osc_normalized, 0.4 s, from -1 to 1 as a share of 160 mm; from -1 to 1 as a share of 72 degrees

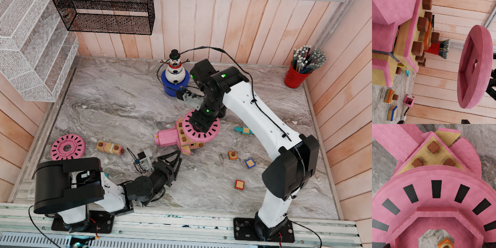R 309 -80 189, 12 17 -98, 87 -50 2, 69. L 205 -4 115, 81 -58 -8, 15 8 99, 43. Camera -91 -30 853, 50 1 -86, 4 -100 2

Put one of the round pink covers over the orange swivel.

[0.025, 0.051, -0.063, 0.001, -0.008, 0.150, -0.24, -0.002, -0.002, -0.008, 0.006, 0.001, -0.001, 0.06]
